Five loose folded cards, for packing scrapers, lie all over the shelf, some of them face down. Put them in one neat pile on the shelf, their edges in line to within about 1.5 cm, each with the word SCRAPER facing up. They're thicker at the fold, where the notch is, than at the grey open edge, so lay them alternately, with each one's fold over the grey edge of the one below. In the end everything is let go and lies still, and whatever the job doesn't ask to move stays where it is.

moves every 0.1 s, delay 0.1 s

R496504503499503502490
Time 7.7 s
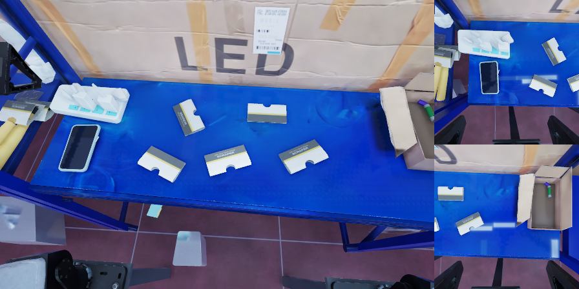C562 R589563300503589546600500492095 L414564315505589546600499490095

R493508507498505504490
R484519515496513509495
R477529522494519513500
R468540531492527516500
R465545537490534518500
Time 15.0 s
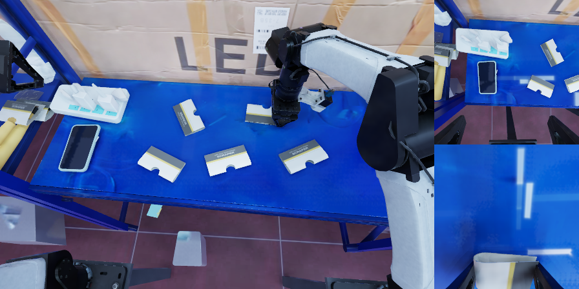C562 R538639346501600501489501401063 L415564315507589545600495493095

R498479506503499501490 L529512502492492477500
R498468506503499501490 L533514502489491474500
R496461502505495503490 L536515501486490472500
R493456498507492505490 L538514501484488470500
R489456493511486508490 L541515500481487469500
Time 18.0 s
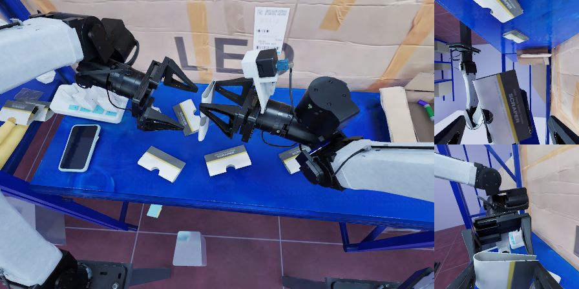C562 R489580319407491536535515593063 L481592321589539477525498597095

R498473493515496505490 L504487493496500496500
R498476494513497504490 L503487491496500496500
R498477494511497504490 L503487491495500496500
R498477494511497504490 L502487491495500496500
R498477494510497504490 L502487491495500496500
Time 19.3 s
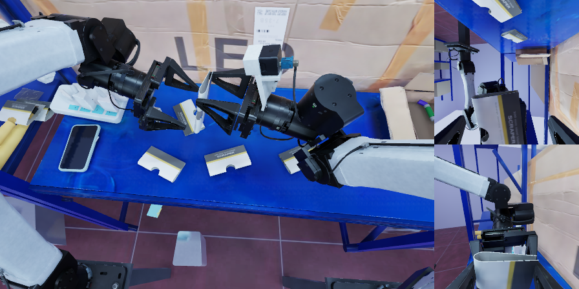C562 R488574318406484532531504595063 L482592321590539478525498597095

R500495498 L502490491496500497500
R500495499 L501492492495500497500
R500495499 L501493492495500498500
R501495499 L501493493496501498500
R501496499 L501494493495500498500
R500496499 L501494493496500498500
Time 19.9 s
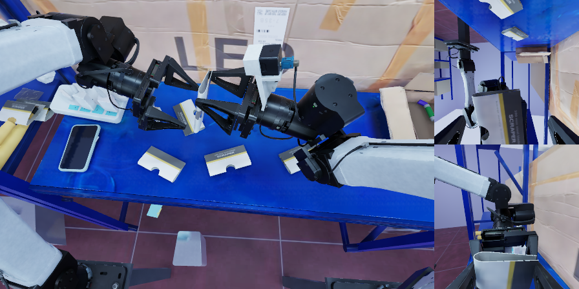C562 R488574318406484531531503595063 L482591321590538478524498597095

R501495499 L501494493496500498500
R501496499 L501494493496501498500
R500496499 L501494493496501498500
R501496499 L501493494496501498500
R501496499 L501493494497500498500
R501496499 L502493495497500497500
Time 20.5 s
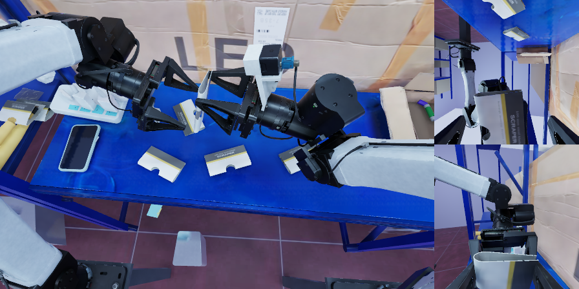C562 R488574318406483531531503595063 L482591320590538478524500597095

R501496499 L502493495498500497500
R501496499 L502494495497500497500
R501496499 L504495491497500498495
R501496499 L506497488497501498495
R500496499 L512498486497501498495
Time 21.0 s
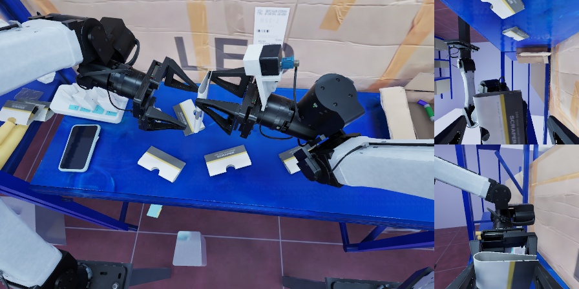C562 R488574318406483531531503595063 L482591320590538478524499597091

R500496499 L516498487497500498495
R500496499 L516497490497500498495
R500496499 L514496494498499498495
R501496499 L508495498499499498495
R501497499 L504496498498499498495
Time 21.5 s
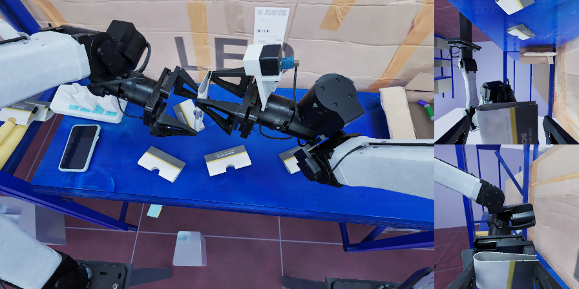C562 R488574318406483531531503595063 L487592316590537476526500597082

R500497500 L501495498498499498495
L501495497498500499495
L500496495497500499495
L500495495497500499495
L500495495497500499495
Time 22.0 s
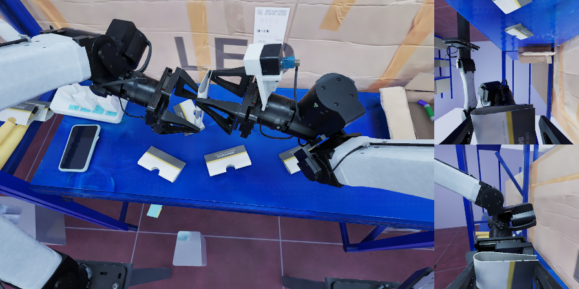C562 R488573318406483531531503595063 L488592317590537477525499597073

L500495495498500499495
L500495495498500499495
L500495495498500499495
L500496496498500499495
L500496496498500499495
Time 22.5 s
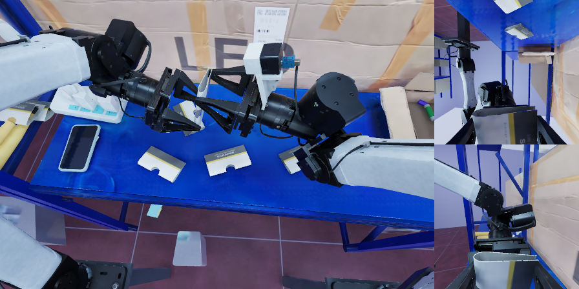C562 R488573318406483531531502595062 L488592317590537477524500597065

L500496496498500498495
L500496496498501498495
L500496496498501499495
L500496496498500499507
L500496496
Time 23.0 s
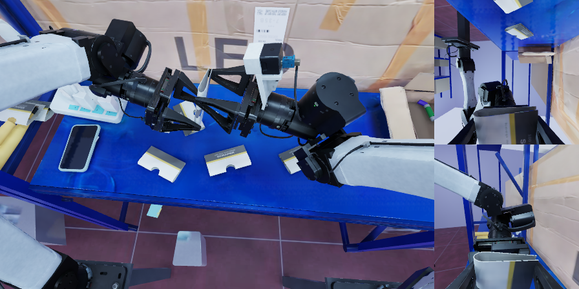C562 R488573318406483531531502595062 L488592317590537477524500597063

L500496496
L500496496
L500496496
L500496496
L501497497
L501497497
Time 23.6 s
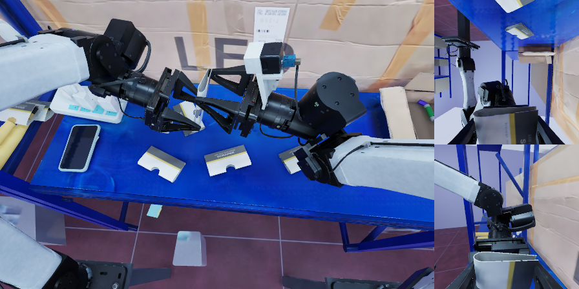C562 R488572317406483530531502595062 L488592316590537478524501597063

L501498498
L501498498
R500502500500500500523 L501498498499501498490
R500502500500500500523 L501498498
R500502500501500500518 L501498498
L500498498
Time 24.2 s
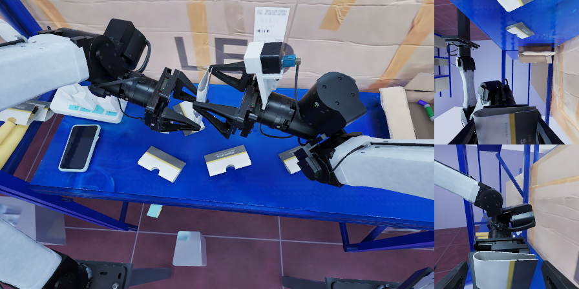C562 R488572317406483530530503595084 L488592316590536477524501597062

L500499498
hold
R504503499
R508503499
R516506497
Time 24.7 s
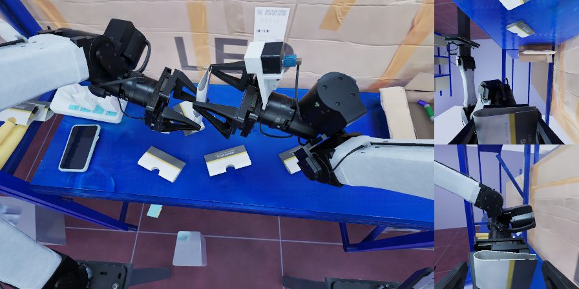C562 R488572317406482530530502595084 L488591316591536477524501597062

R522508494
R530509494496501499500
R533507493494502499500
R533511494486504498500 L501502500503501501490
R531516496479506497500 L502503501505502502490
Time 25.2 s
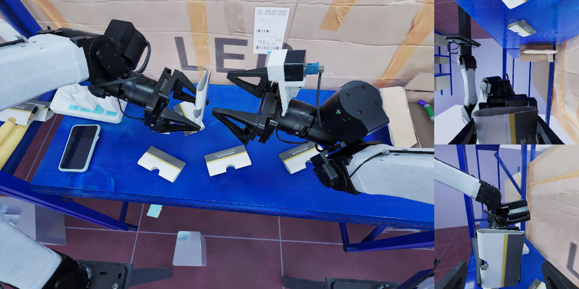C562 R497574315407484532532505595084 L488591315591535477525501597062

R529525499468509496500 L504507500512506503490
R529534503459512494500 L505510501518509505490
R532544506450517493500 L507515502527513506490
R536552509444522492500 L508520505533516508490
R542562509438527491500 L509527505538521509490
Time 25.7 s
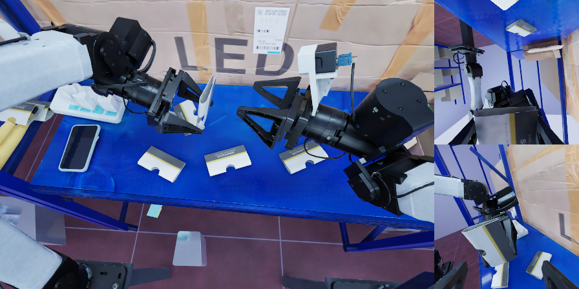C562 R508576313411499545542534584084 L490591314588540474534484593062

R545568508434531490500 L509530506542525510490
R548567508433535490500 L509532506546530511490
R551563505434538489500 L509534506549534511490
R554563501436540488500 L508535506551539511490
R556565496437542487500 L508537507552543511490
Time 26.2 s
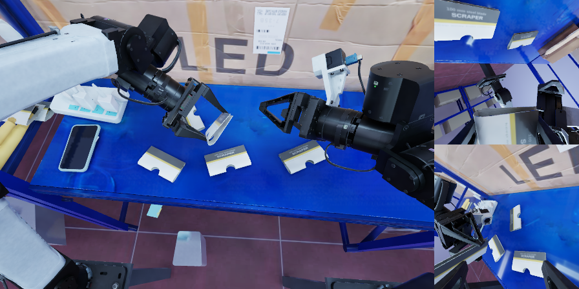C562 R523591318432544559567571523084 L495599313575560471563447557062

R556567492439543485500 L507537508551547511490
R556565488442543483500 L507537510550549511490
R555558486447541482500 L506535511548551511490
R554551485452540481500 L505534511546552511490
R550545483457536481500 L505532512543552511490
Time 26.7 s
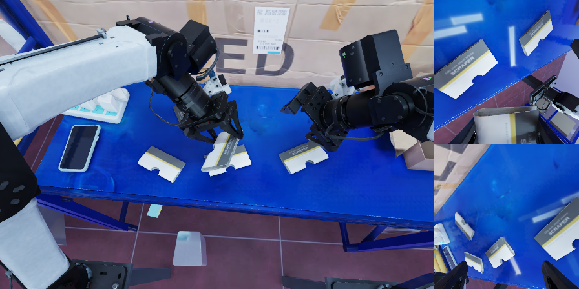C562 R539610321467586539567550445084 L501610311553580474578441478062

R547539481461533480500 L505531513540552511490
R541534481467528481500 L505528515535549511490
R537531481471524482500 L504526515532545511490
R531529481477518485500 L502525515527539510490
R526526482481514488500 L502524515523534510490
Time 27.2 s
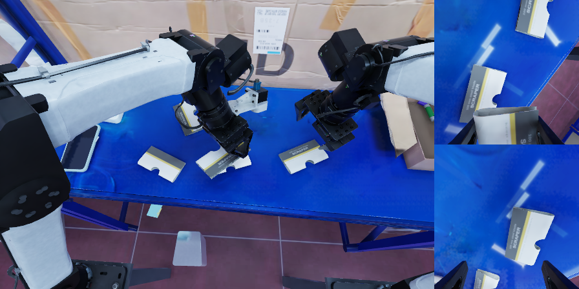C562 R551622321491599510547513413084 L504618310533593483548468419062

R520523483486509491500 L502523516519526508490
R515519486490505493500 L502524516515519506490
R512516489493503494500 L501522515511512504490
R511516489493502495500 L501522514508507503490
R511515488493502495500 L499523511506503503490
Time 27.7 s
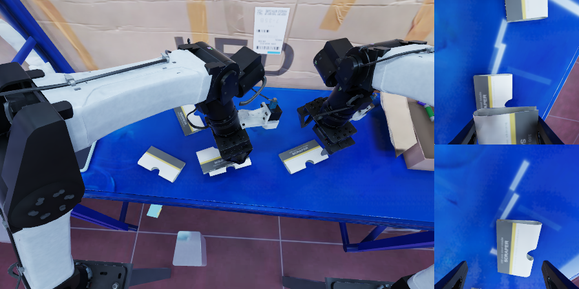C562 R554627320497600503540504408084 L505624311524596489524483404062

R511515486492502495500 L499522509505501503490
R511514485492502495500 L499517509504501503490
R511513486492501495500 L501513510504500503490
R511513486492501495500 L501511510504500503490
R511513485492501495500 L501511510504500503490
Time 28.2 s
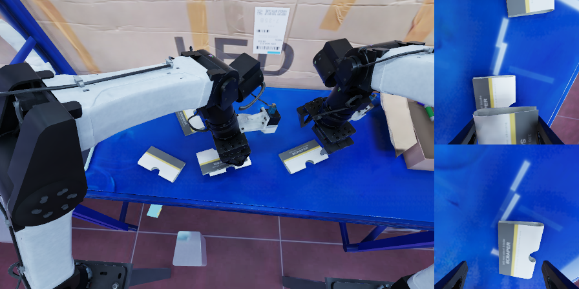C562 R554628320497600504539505408084 L505627311523597489522484404062

R511513485492501495500 L501509510504500502490
R511513485492501495500 L501509510504500502490
R511513485492501495500 L501509510504500502490
R511513485492501495500 L501509509504500502490
R510511487493501496500 L501509509504500502490
R507507490494501497500 L501509509504500502490
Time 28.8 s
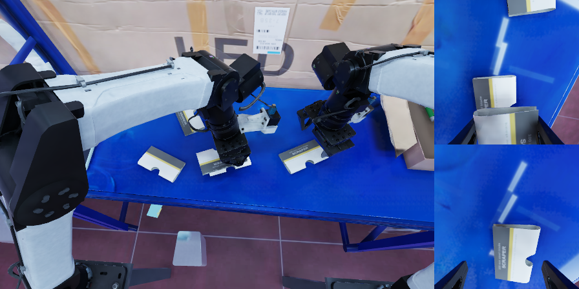C562 R555630319499600501539501408084 L505627311523597490522484404062

R504502494497501498500 L501509509504500502490
R502500496 L500509509504500503490
R501499497 L500508507503500502490
R501499497 L500507506503500502490
R501499497 L501506506503500502490
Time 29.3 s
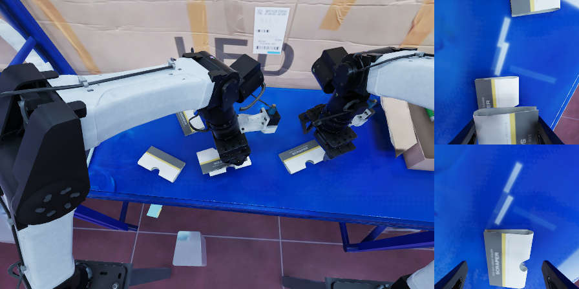C562 R556631317501600498538498408084 L505628312523597491522486404062

R501499497 L500506506503500502490
R501499497 L500506505
R500499497 L500506505
R500499497 L501506505
L501506505
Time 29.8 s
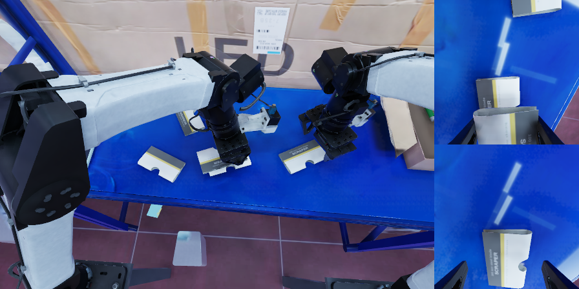C562 R556631317501600497538497407084 L505628312522597491522486404062

L500506505
L500506505
L500506505
L500506505
L500506505
L500506504
L500505503
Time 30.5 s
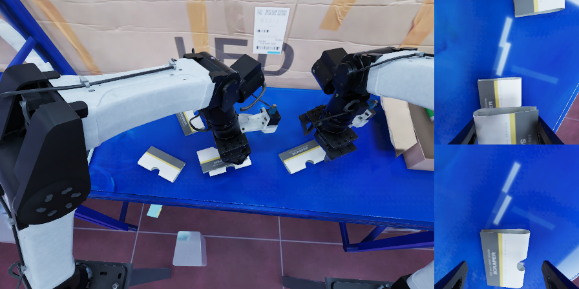C562 R556631317501600497538496407084 L505629313522597493522488403062

L500502502
hold
R501503501 L502500501
R501506501 L504501501
R501511501 L507504502500501499490
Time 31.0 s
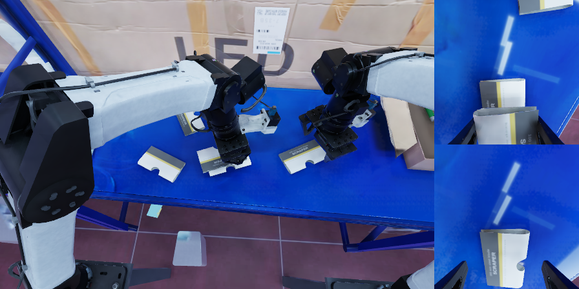C562 R557631316501600496538496407084 L505630313520598493523489403062

R501515501 L510505503
R501517502500501501500 L512505505501502498490
R501517503 L513505506502502497490
R501517504 L511505506502502497490
R500516504 L508504505501501497490
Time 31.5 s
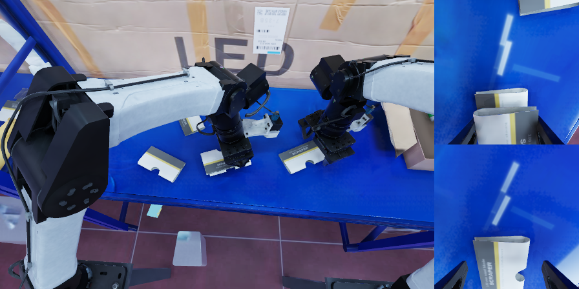C562 R557635316501600495537495407084 L507635314520598493521488403062

R499516504 L506502504
R499516504 L505501503
R499513503 L504499502
R499509503 L503499502
R499509503 L502499501
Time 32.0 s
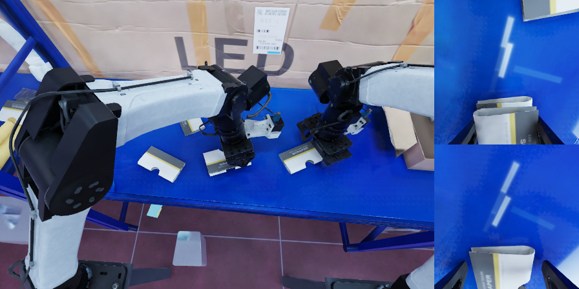C562 R557638316501600496537495407084 L508636314521598494520489403062

R499509503 L502498500
R499509503 L502498500
R499509503 L502498500
R499509503 L502498500
R499509503 L502498500
R499509503 L502498500
R499509503 L502498500
R499509503 L502498500
R499509503 L502498500
R499509503 L502498500
R499509503
R499509503
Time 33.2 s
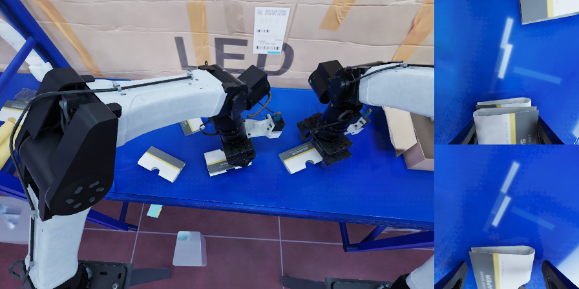C562 R557638316501600496537495407084 L509636314522597493520489403062

R499509503
R499509503
R499509503
R499509503501500501460 L499500501501500501524
R499509503501500501460 L499500501501500501524
R500509501500500500479 L499500501501500501516
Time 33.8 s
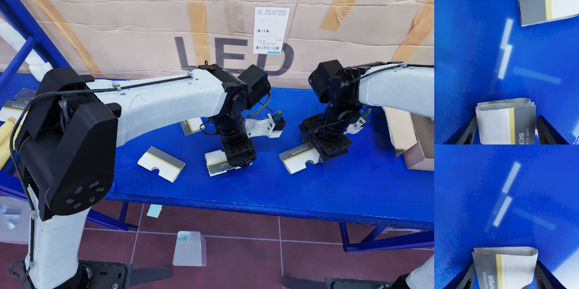C562 R557638317501600497537497407064 L509636314522597493520489403077

R500508500499500500484
R500508500499500500484
R500508500500500500484
R500508500 L499497501
R500508500 L499493501
R500508500 L498485501
R500508500 L496478500
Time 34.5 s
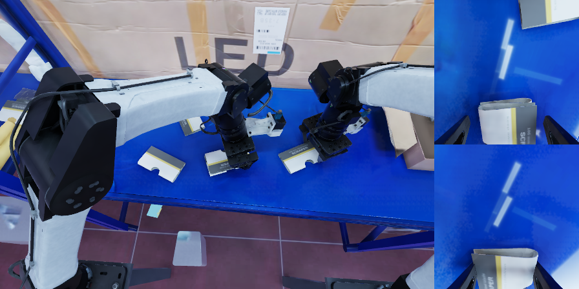C562 R557639317501600497537497407061 L509635315522597494520489403085

R500508500 L491473499499496501500
R500508500 L487468499499492502500
R500508500 L479469499498482503500
R500508500 L473468500498473504500
R500508500 L464472502498461505500
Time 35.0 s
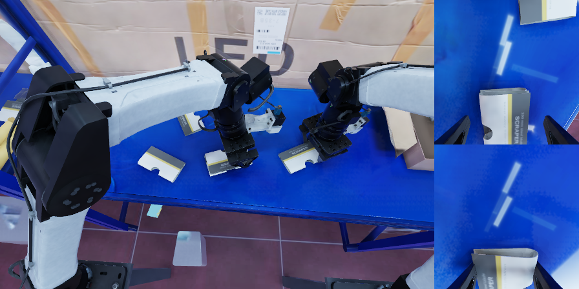C562 R557639317501600497537497407061 L507630314519598493527488404085

R500508500 L455481500497452507500
R500507500 L447490498496443509500
R500505500 L445493499496438510500
R500497500 L444493501498432510500
R500489500 L443491502500429510500
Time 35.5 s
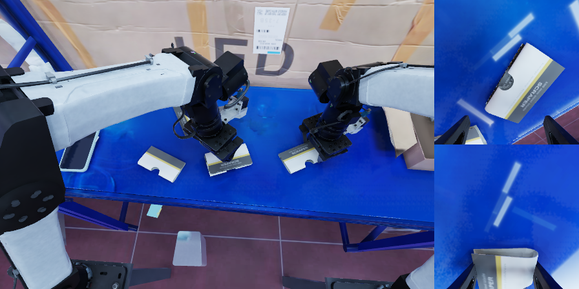C562 R557639317501600497537497407061 L491626314511599497576490436085

R496478500 L440491501502426510500
R493467500 L439492500504425510500
R470459502502502501490 L440493500505426510500
R447455500503503501490 L441494499506428509500
R420462495502504501490 L445494499507433509500
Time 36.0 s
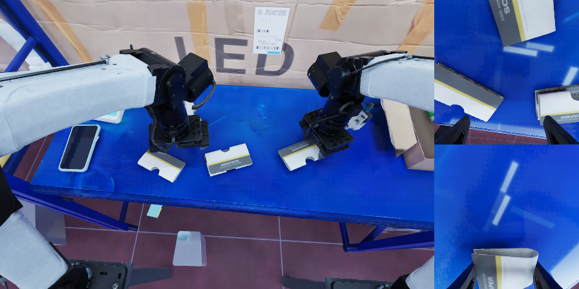C562 R553632317502600495536495407061 L470626315498600502599501517085

R406470491501507501490 L447494497508437509500
R406483489499510500490 L454496498508446508500
R411496488496513499490 L457499496508452508500
R433506488495513499490 L466503496506463507500
R451508490495512499490 L473505497506472506500
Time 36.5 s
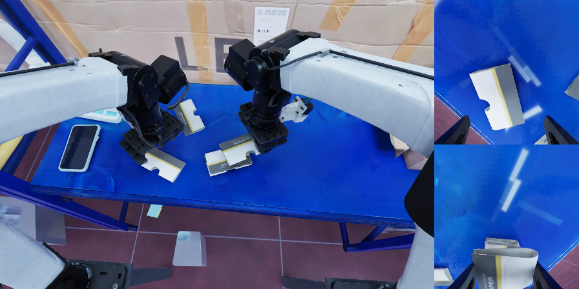C562 R515622316501600500535500406061 L455627315487599503566506575085

R476510492496509500490 L482506498505482504500
R490510496497507500490 L486508498504489503500
R497510497497504501490 L489507498503493503500
R497511497498502501490 L489505497502495503500
R497511497 L489503497502496503500
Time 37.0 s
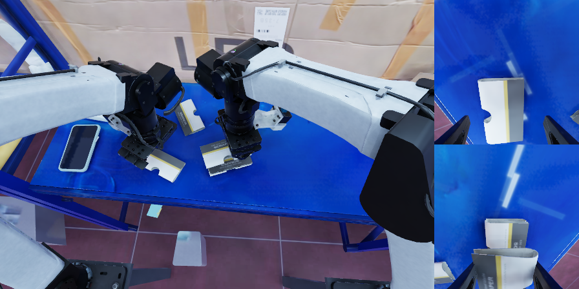C562 R506625314502600498527498404061 L452630316485599504552504585085

R497509498 L489502496501497503500
R496506499 L489501495500497503500
R496506500 L489500495500497503500
R496506499 L489500495500497503500
R496506499 L489500495500497503500
R496506499 L489500495500497503500
R497506499 L489500494500497503500
R497506499 L488500494500497503500
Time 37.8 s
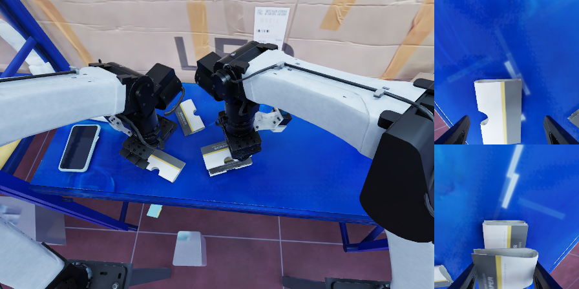C562 R506626314502600498526497404061 L452631316485599505551503586085

R497506499 L490499495500498503500
R497505498 L492497497500498502500
R497505498 L493497497
R497505498 L493497497
R497505498 L493497497
R498505498 L493497497
R498505498 L493497497
R497505498 L494497497
R497505498 L495497497
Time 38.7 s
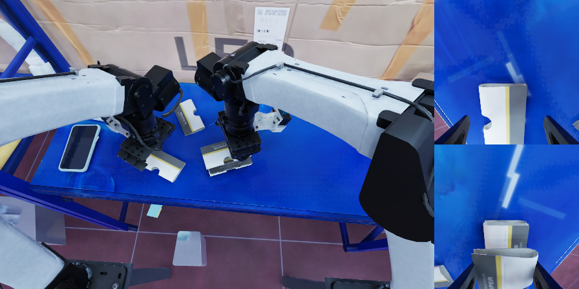C562 R506626314502600498526497404061 L450631316484599505550504587085

R497505498 L497497497
R498504499 L498498497
R498504498 L498498497
R497505498 L498498497
R497504498 L498498497
R497504498 L498498497
R497504498 L498498498
R497505498 L499499498
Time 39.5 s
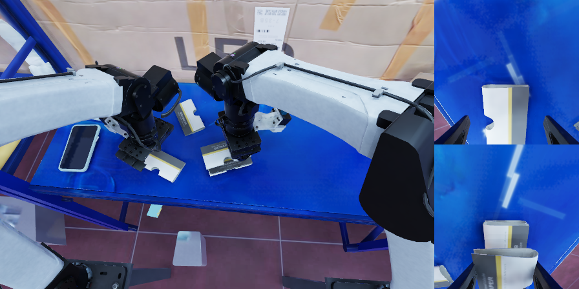C562 R506626314502600498526497404061 L449631315483598505549504587085

R498504498 L499499498
R498504499 L499499498
R498503499 L499499499
R499504499 L498502499
R500505500 L498506499
R502508500 L497510500
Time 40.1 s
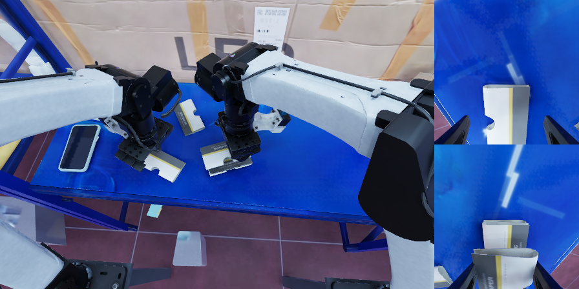C562 R506626314502600497526497404061 L449631315483598504549505587085

R503510500499501501490 L498514502501499500500
R504512501 L499515504
R503512502 L500517505
R501510503 L501517505
R500509503 L501519505
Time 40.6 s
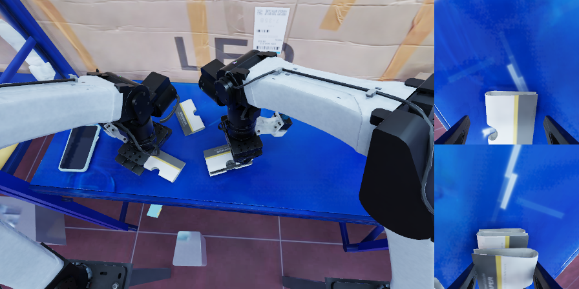C562 R508630314503600496525496403061 L448634314483598505548504587085

R499507502 L501520503
R499506502 L501520502
R499505501 L501516502
R498503501 L501512503
R499503500 L501510503
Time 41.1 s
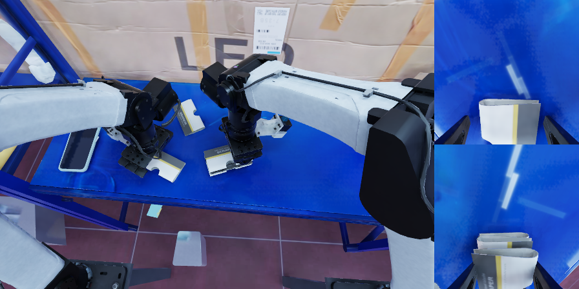C562 R508632314502600497525497403061 L448638315483598505548503588085

R499503500 L500509501
R499503500 L500509501
R500503500 L500509500
R500503499 L500509500
R500503499 L500509500
R500503499 L500509500
R500502500 L500509500
R499502500 L500509500
L500508500
L500508500
L500508500
L500508500
L500508500
L500508500
